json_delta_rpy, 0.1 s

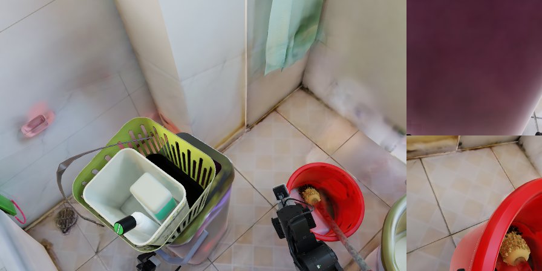R 258 -242 300, 75 -21 -62, -5 -96 27, 19. L 264 154 107, 53 -82 -22, -84 -54 0, 91. Camera -1 -17 1306, 49 -5 -87, -29 -95 -10

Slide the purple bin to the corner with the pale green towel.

{"right": {"position": {"x": 0.0, "y": 0.4, "z": -0.1}, "rotation": {"roll": 0.1, "pitch": 0.0, "yaw": 0.1}, "grip": 0.00}, "left": {"position": {"x": 3.0, "y": -3.8, "z": 0.1}, "grip": 1.00}}
